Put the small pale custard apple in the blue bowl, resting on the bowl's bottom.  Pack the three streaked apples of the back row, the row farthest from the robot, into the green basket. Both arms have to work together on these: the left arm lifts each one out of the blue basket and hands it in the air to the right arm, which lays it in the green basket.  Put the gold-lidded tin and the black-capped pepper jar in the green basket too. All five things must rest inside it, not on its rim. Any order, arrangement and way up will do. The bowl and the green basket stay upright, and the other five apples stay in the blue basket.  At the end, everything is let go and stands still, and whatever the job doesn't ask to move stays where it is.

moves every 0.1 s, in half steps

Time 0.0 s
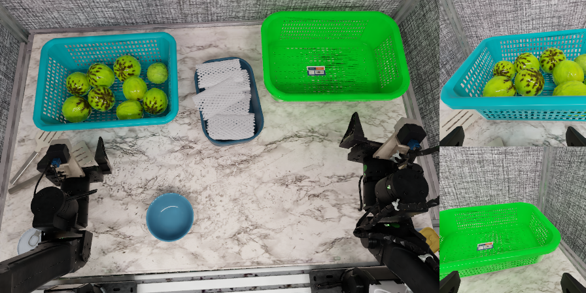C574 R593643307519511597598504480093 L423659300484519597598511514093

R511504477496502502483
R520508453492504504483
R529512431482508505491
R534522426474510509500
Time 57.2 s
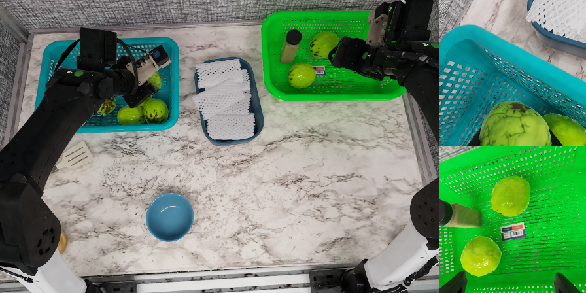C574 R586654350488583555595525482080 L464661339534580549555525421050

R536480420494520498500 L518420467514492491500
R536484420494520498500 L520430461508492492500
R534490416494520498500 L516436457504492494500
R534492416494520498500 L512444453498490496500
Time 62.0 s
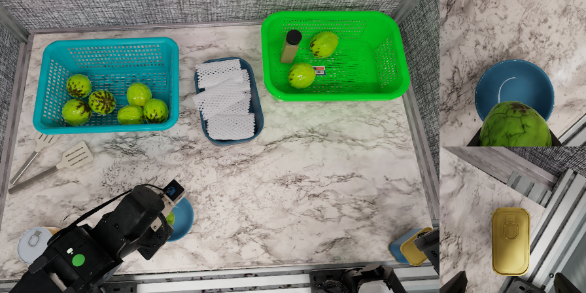C574 R621660237531593519551501414080 L475661255525593525573499432050

L507488510504498496500
L506490508
L504490506
L504494504
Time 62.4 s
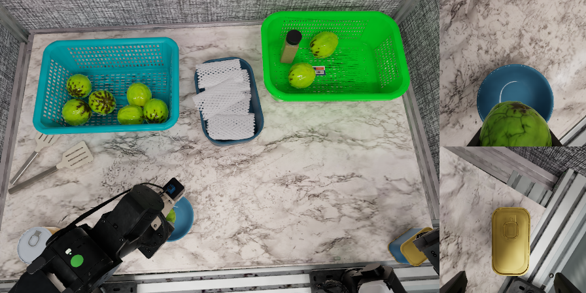C574 R621660237530593519552501414080 L476660256526593527574499432050

hold
hold
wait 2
R504524504500500498500 L504526502
R510548506502500496500 L506550504
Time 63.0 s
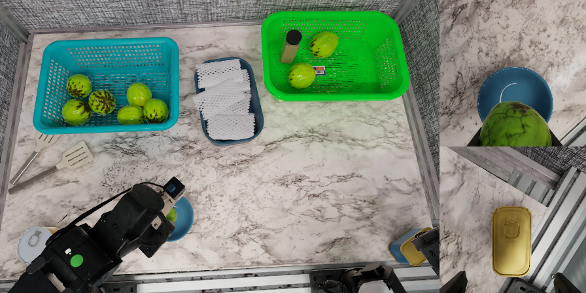C574 R621663237529594519552502414080 L477660257527592528574499432050

R515566511504500490500 L506572502
R527562515509500480500 L502588498
R535548520509500478500 L504578500
R539536520509502480500 L506568502
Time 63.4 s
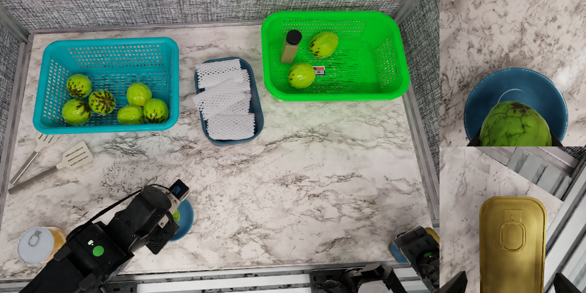C574 R620675237528594519552502415080 L477670257525593526574499433050

R539526520509502482500 L506556502
R535524516507502486500 L504550500
R529516513505502488500 L500540498
R527508513505502488500 L498534496
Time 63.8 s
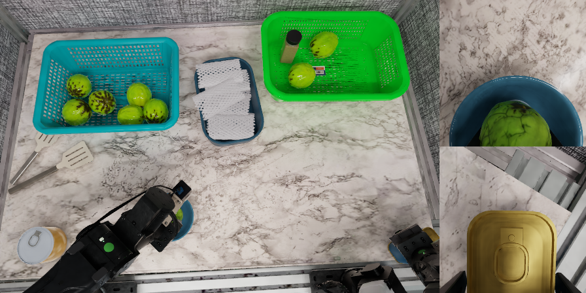C574 R623681239532593521552501415080 L478677258527592528574499433050

R523500511505502488500 L496526494
R520496509504502490500 L494522492
R516492507502502492460 L493520490498502504524
R514492505502502494460 L491520488496502504524
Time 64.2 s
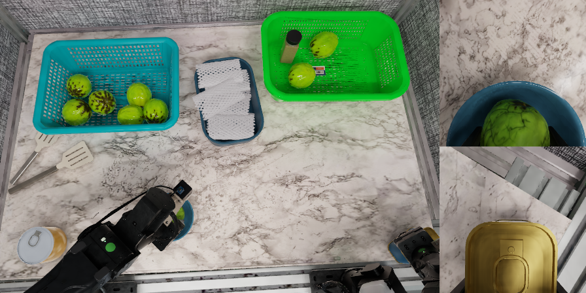C574 R624682239534592522553501415058 L478678259527592529574499432065

R512494503502502494460 L491518490496502504516
R512494505502502496460 L494512492
R512494503502502496460 L496506496
R510494502502502496460
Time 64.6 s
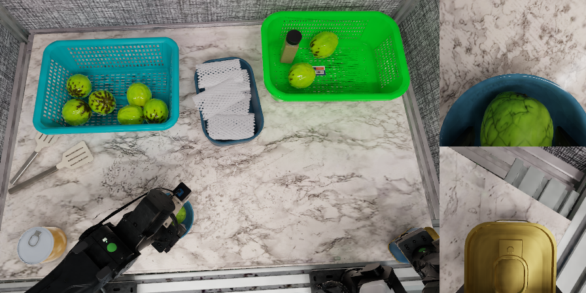C574 R625682240534591522552501415054 L477680258526592528574499432073

R508466502 L500478498
R506438502 L500454498
R503416516 L496432500
R502400530502498494490 L496414506504500498500
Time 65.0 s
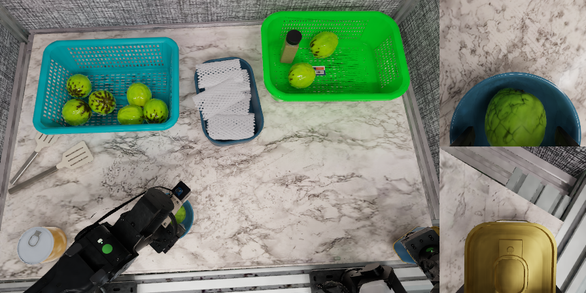C574 R625675241534591523553501415054 L478675258527592528574499432073

R494408546502492496490 L479424515504494498500
R488422547500490500490 L463440522502490500500
R488430549498490502490 L450456536502482502508
R489430552498492500490 L452460544504478502508
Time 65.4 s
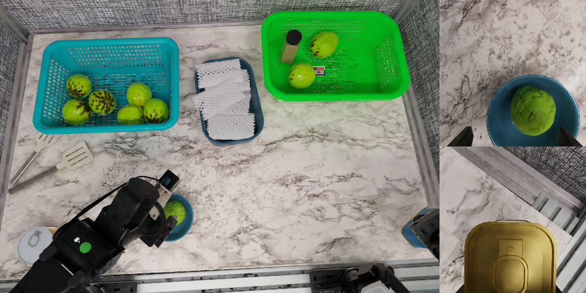C574 R623664251531591527561503421054 L473667263525591532579500438078

R493432558500492498490 L455462550506476500500
R493434562502490496490 L459462556508476500500
R497438568502490494490 L457464562508474500500
R496444572502490494490 L459466564506474502500
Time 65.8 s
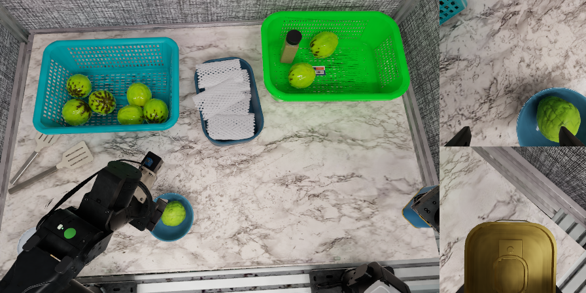C574 R621656262528591530569503427054 L466663271520590538587501450080

R498448576502490494490 L459466566506472502500
R498450578504490492490 L459464566506472502500
R500450580504488492490 L459466566506470504500
R500452584506488492490 L457466566506468504500
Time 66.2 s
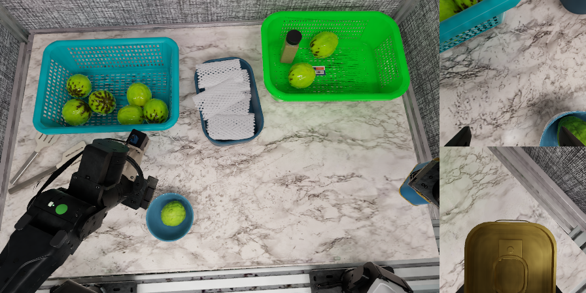C574 R618652275524592531575503434054 L460659281513590542592504462080

R504452588506488492490 L457466566504466504500
R502452590508486490490 L455468566504466504500
R501454594508486490490 L453468566504464504500
R501454594510486491490 L453470564502464504500
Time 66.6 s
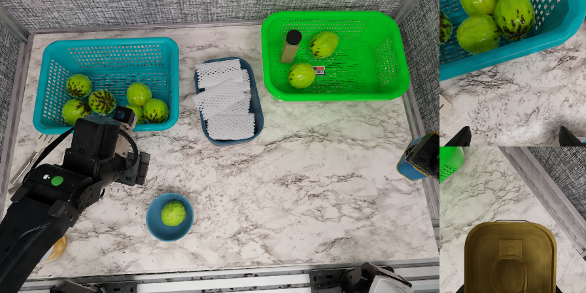C574 R617649286522592533580503440054 L456657290506589544597506475080

R501456596510484491490 L451472564502464504500
R501456596510484491490 L451472564502464506500
R497458598508482490490 L449478562502464506500
R495460598508480492490 L447480561502464506500
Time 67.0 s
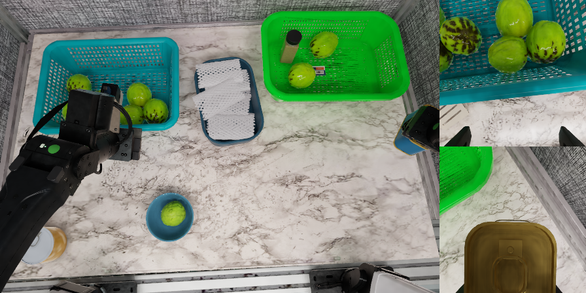C574 R615646303520591537585503447054 L449654302496589545599509493080

R495464598508480492490 L445484561502464506500
R495466596508480492490 L445484561502464508500
R491470598508478494490 L445488559502464508500
R489474600508478494490 L445490559502462508500
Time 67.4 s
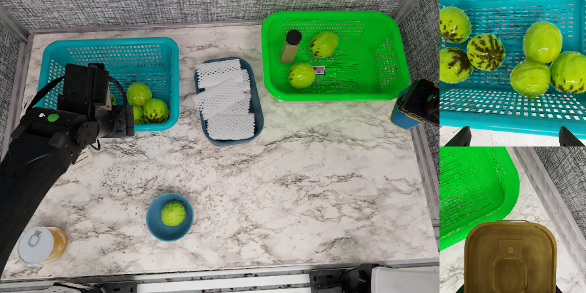C574 R614645317518590540589502455054 L443654313486589544599512508080

R487478597508476494490 L441494557502462508500
R485484595508476494490 L441496557502462508500
R485488595508476494490 L441498555502462508500
R485490595508476496490 L441500555502462508500
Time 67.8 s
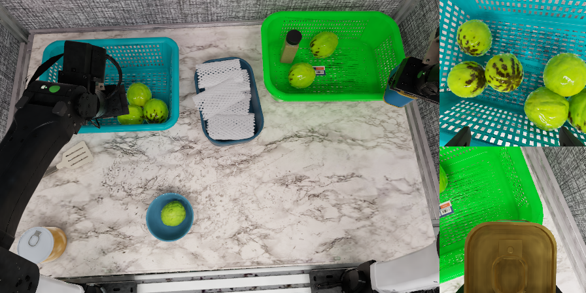C574 R613647331515590542593501464054 L436655323477588542596514524080

R485494597508476496490 L441504555502462508500
R485496595508476496490 L439508553500462508500
R484504589508476496490 L439512549500462510500
R482508585506476496490 L440512545500462510500
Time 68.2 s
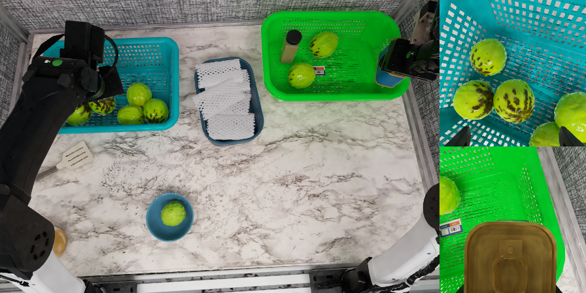C574 R611650346511589545596501473054 L429657333468587538591516539080

R485500559506482496490 L453506524500472508500
R487500553506482496490 L457504518500472506500
R488498547506482496490 L459502514500474506500
R489494554508482496490 L461502522502474506500
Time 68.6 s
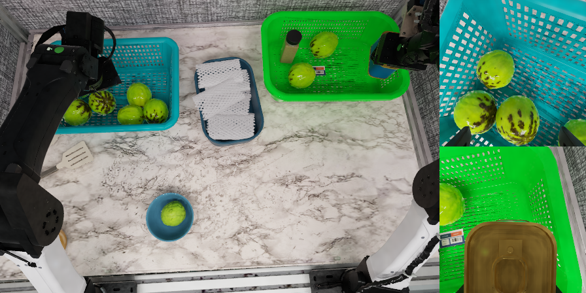C574 R610654354509588546598501480054 L426659338462586535586517549080

R488500547506482496490 L461508514500474508500
R488500537506482498490 L466508508500474508500
R488496531506484498490 L468504506500476508500
R491490530506486498490 L470502504500478506500
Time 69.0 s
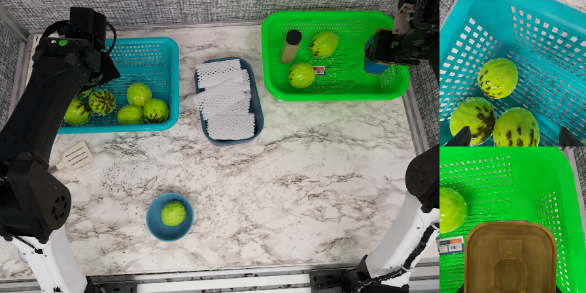C574 R609658358506588546599500486054 L423661342458585533581518556080

R491484526506488498490 L472500499500482506500
R491484524506488498490 L472500499498482506500
R491488522506486498490 L472500499498480506500
R491492522506484498490 L472502503500476506500
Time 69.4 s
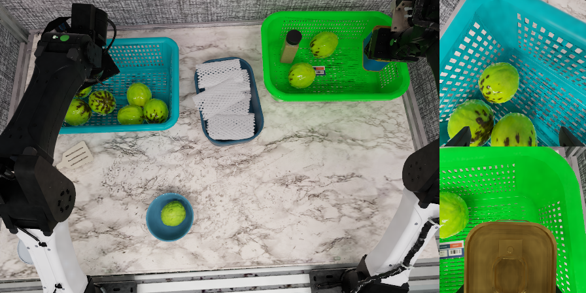C574 R609658361505588547599500489054 L422661343456584531578518561080

R491492522506484498490 L472504497498478506500
R493488520506488498490 L474504491496482506500
R495480518506492498490 L477500489496486506500
R495476516506494498490 L477498489498490506500
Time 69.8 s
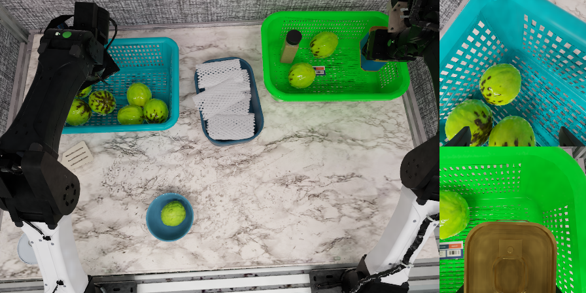C574 R609660362503588547600500493054 L421662344454584529573518565080

R495478512506494498490 L478496491498492506500
R496482510506494500490 L480498493498494506500
R494484508504494500490 L482498493498494506500
R496484508504496500490 L488498495
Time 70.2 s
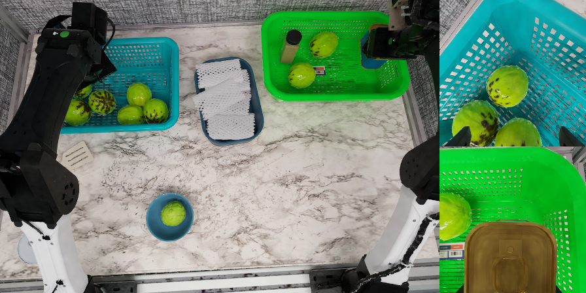C574 R608658363503587549600500495054 L419661343451583527571520567080

R496486506 L496500498
R498494504
hold
hold
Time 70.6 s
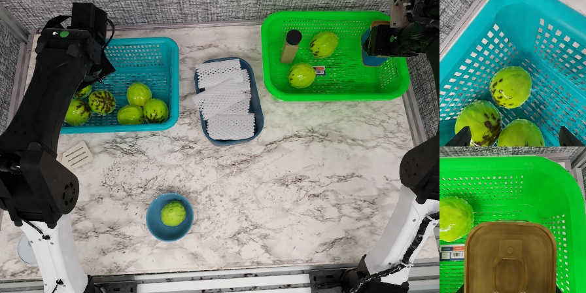C574 R608657363502587550600500496054 L419662342450583526570521568080

hold
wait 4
R502524504 L487518515500500496500
R502548508 L471536529
R502572508492500502490 L460556530493500490500
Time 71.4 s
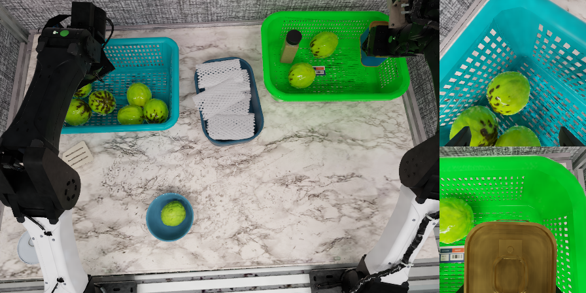C574 R608659364502587550600500496054 L416664345450583526569521569080

R502590504482500503490 L455568524485500485500
R500588504484500501490 L465564516487504485500
R500572500490500501490 L478560507487506487500
R498548494 L490550500490508492500
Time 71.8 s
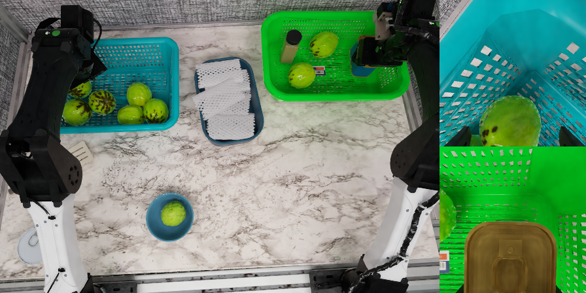C574 R608673365501591542600501496054 L409674348453586521569521570080

R500538498 L494544504494508494500
R500534494498500500490 L494538500494506494500
R500528492 L492536496492504494500
R500518494 L494530494492504496500
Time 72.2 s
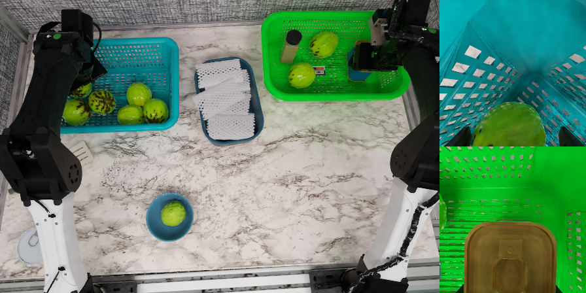C574 R608678364501591541600501496054 L408678348454586519569522569080

R500516492 L500524494494504496500
R500504494 L504514496496504496500
L504512498496504496500
R500498496 L504510496496504496500
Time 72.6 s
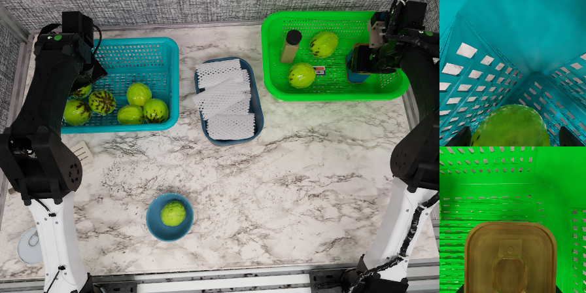C574 R608680364501591541600501496054 L407679348454587519570522568080

R500498494 L504510496496504496500
R500496496 L504510496496504496500
R500494496 L502510496
R500494496498500500522 L500508498498502498494
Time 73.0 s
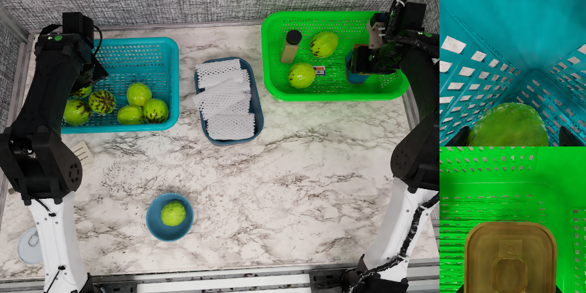C574 R608680364501591541600501496054 L408680348455588518571522567079

R500494496498500500522 L498504498500500498494
R500494496498500500520 L498500500500500500488
R500494496 L498498502502500500488
R500494496 L500492504502500500488
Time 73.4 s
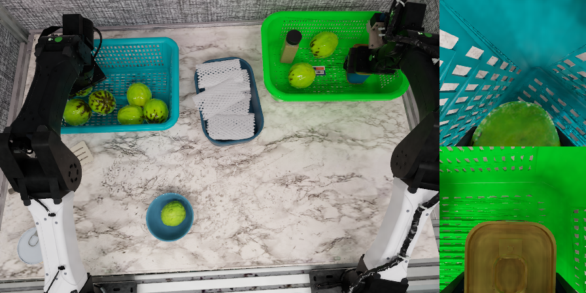C574 R608680363501591541600501496075 L408681348456588518571522566065

R500494496 L500494504502500500488
R500494498 L500492502502500500488
R502494500 L500492502502500500488
R502494502 L500494502502500500488
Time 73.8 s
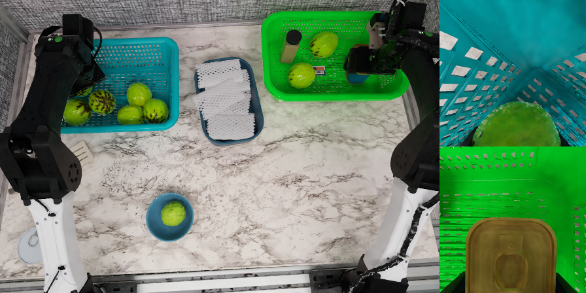C574 R608680363500592540600501496075 L408681348456588518571522566060

L500494502502500500494
L500494502502500500494
R502472500 L500466502504500500494
R502446500 L500438500506500502504
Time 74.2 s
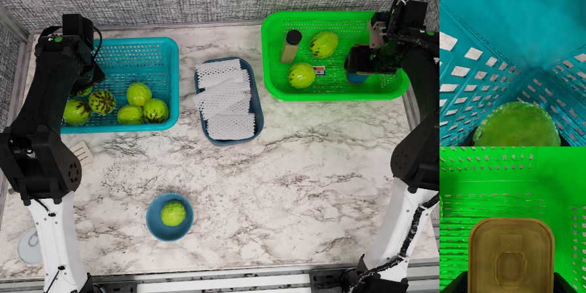C574 R608678363501591541600501496075 L408681348456588518571522566060

R492426496 L502410500514500503500
R481426485 L504388500520500503500
R458444466500496506500 L512374495526504497500
R440458459503490510500 L520372495528510493500
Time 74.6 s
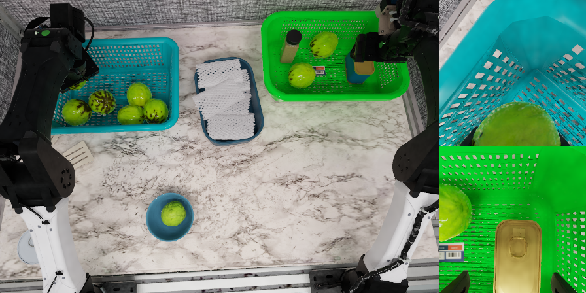C574 R605664362500590543600501498075 L408668347457587524572517567060

R428472454509488514518 L541392490527516485500
R426478466517486519518 L556410493525522479500
R425484474521484521509 L575434488517526475500
R425484478523484521500 L587446486511528473500
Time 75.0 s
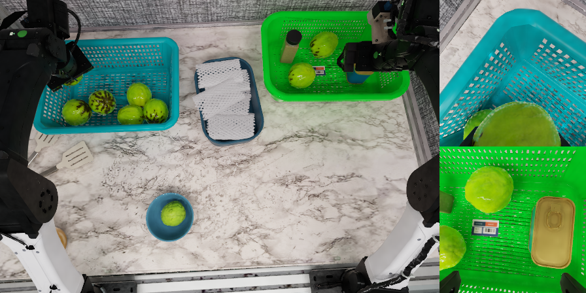C574 R594658353490587548599508506092 L414656343467588534578504563060

R423480478525484521500 L597454483505528470500
R423478476525484521500 L605458479502530468500
R421474476527482523500 L608464471496530468500
R423476474525482523500 L604466463492530468500
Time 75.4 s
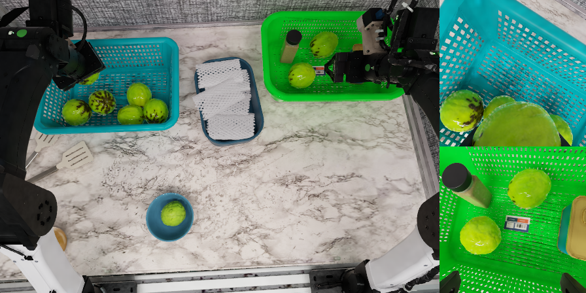C574 R582654346478580555597516517092 L427652341485592537585492552060

R423478472525482523500 L604468459488530465500
R423480470523482523500 L606462459488528463500
R421482468523482523500 L606456459490528463500
R421482468523482523500 L608460459488528463500
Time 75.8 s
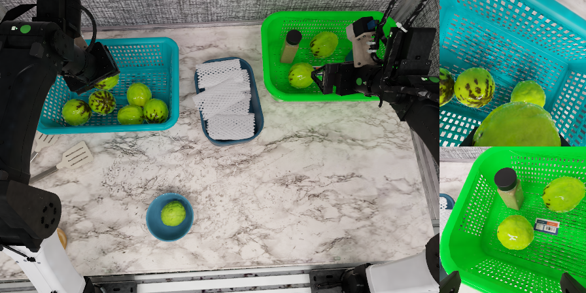C574 R573649340467573560594521526092 L439650337502595533588483544060

R422484466523482523500 L608466455486528463500
R422486466523482523500 L608466457486526461500
R422488466523482525500 L608478457484526461500
R420490464523482525500 L608486457482526461500
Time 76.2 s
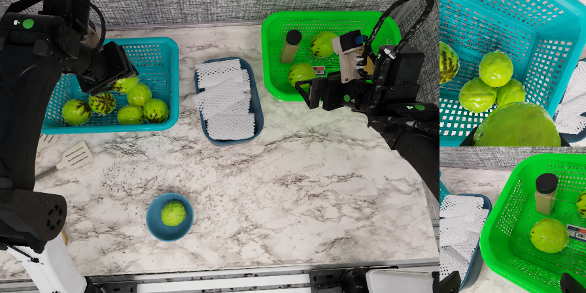C574 R561646333455562564589526538092 L452645332521594527589470535060

R420490464523482525500 L610494459482526461500
R420490464523484523500 L610500459484526461500
R422490466523484523500 L612500462486526461500
R422490466523484523500 L612500464488526461500
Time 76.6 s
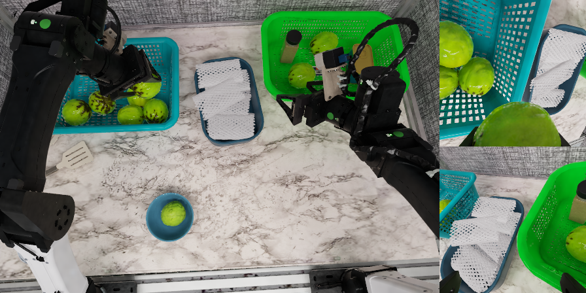C574 R547645324442550564581530550092 L468643327542589517586455526060

R424490464523484523500 L612500466490526461500
R424490462523484523500 L612502468492526460500
R424490462525484525500 L612502472494524460500
R426490464525484525500 L609498475496524460500
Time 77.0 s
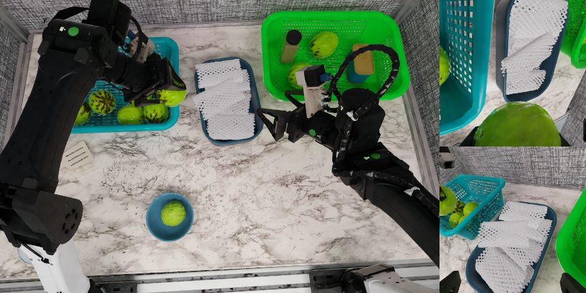C574 R536644318433539563574532559092 L481644322555583509581444520060

R449492477519488519500 L583492482500518468500
R457488482517490519500 L577490486500516468500
R461492482517492517500 L569496487498514470500
R459504476513490515500 L567494487497514472500
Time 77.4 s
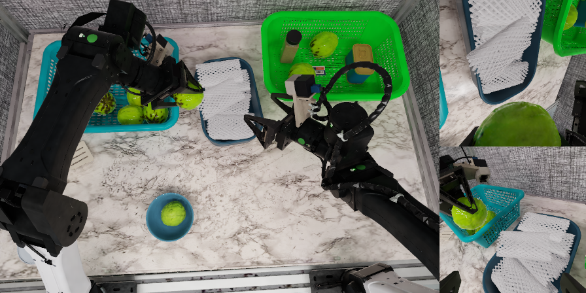C574 R527641313425526561566531568092 L492643321567574504574433513060

R463510478511490515500 L567494485497516472500
R473512487509492514500 L559498485495514474500
R477520489507492512500 L551504487493514476500
R479526487505492510500 L545508488493512478500
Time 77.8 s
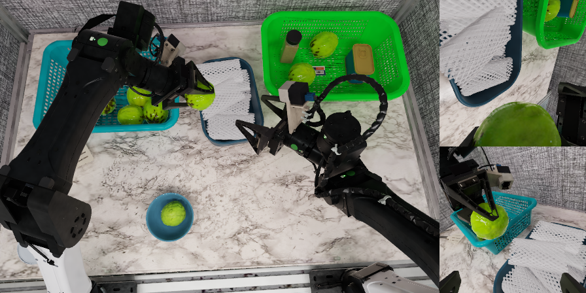C574 R523639311421518559561530573092 L498642320573568501567427509060

R483524489504494508500 L539508490493510482500
R485524489504492508500 L537506490493512480500
R485524489504492508500 L537506488493514478500
R485528487505490510500 L539506488495516476500
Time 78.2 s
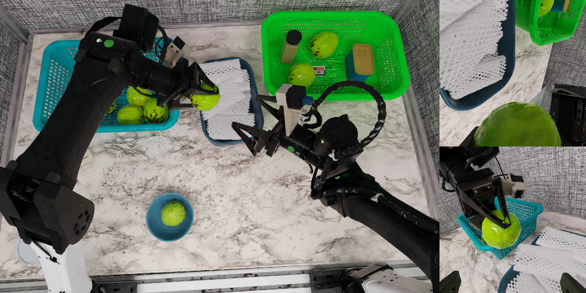C574 R520638310419512557558529576092 L501643319578563498563423508060

R485530485504490508500 L537502488497516476500
R491528488502492506500 L531500490497514482500
R495524490500496504500 L525502489497512486500
R496524492 L523504489497508490500
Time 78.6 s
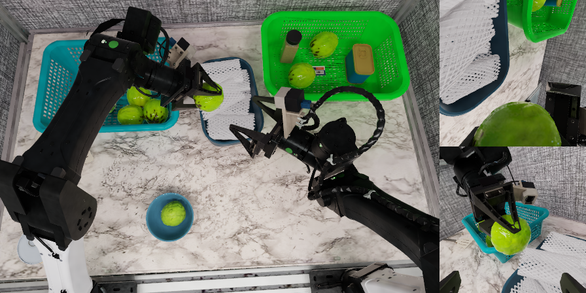C574 R519638309417507555555527579092 L502644319581559495559420507060

R498532494494498502500 L521498489497508490500
R500534494492498502500 L519494489499506490500
R500536494492498500500 L516496491498506492500
R500532496492500500500 L510500495498504496500
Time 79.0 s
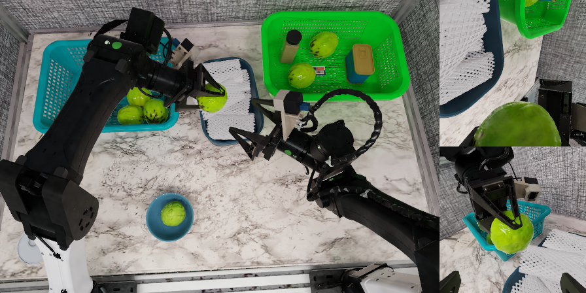C574 R519640308416507554554528579092 L504643318583556493556418506060

R500518498 L504504498
R500504500 L500504500
hold
hold
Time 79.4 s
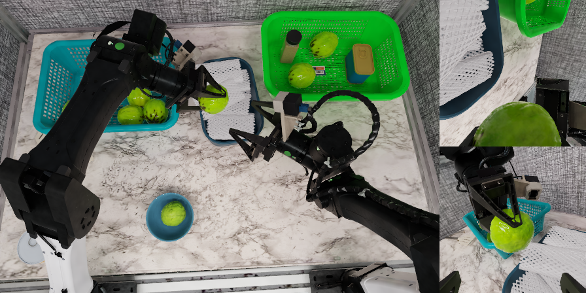C574 R519642308416508554554530579092 L505644318583555492556417506060

L498496500
L498496500
hold
hold
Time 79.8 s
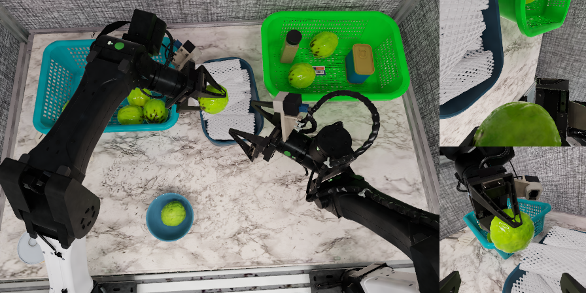C574 R519642308416508554554530579092 L505643318583555491556417506060

hold
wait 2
R479500515
R458496530
R442490545
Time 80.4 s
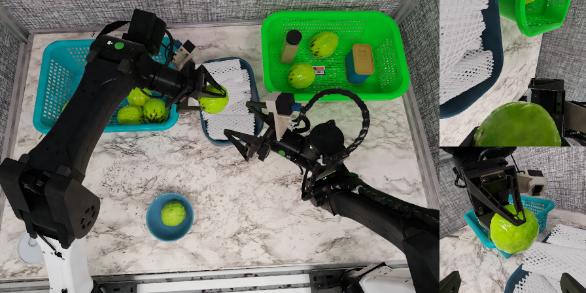C574 R514643309415509552552530580092 L505643318583555491556417506060

R439482555
R447484551
R452492548
R462494540
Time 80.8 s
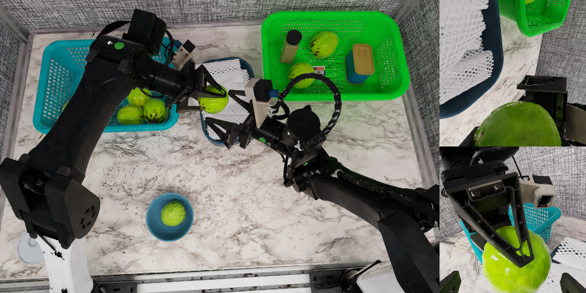C574 R506643315415509552552530580092 L505643318583555491556417506060

R466494536
R476490531
R481490527
R489490519500504500460
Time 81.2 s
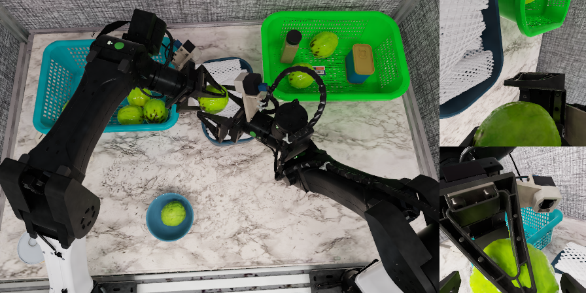C574 R501643318415509553553530580092 L505643318583555491556417506060

R493488516500504500460
R495488512500502500460
R495488512500502502460
R495488512502502502460
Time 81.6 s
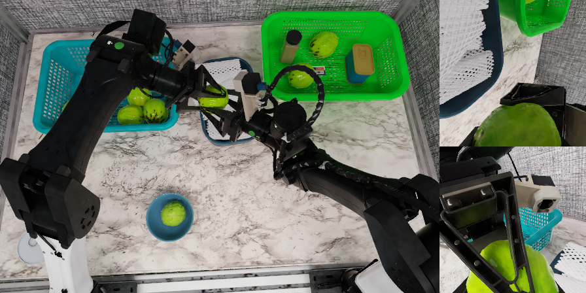C574 R501644319416510553553530579058 L505643318583555491556417506060

R495488512502502502460
R498488510502502502460
R500488508 L502500500500500500534
R502488508 L504500498500500500534
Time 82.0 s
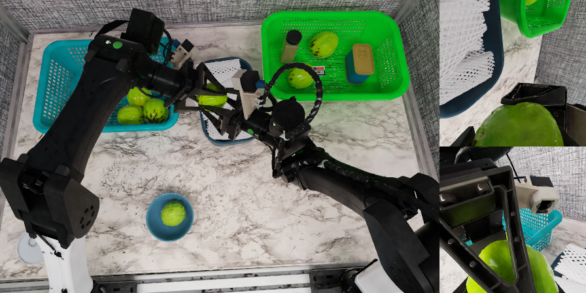C574 R500643320416509554554530579058 L504643318583555492556417506082

R502490504 L504500498500500500521
hold
hold
hold
